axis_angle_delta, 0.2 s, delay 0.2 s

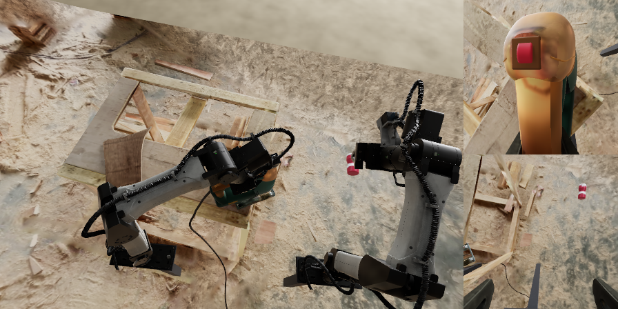R 274 -351 999, 47 1 -88, 1 -100 -1, 94. L 219 -5 928, 35 -23 -91, -87 -43 -23, 29. Camera -102 14 1655, 47 3 -88, 9 -100 1

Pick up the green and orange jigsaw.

right position: 0.0 0.0 0.0
left position: 0.1 -0.1 -1.1; rotation: -0.56 0.17 0.81 0.2; gripper: 0.0
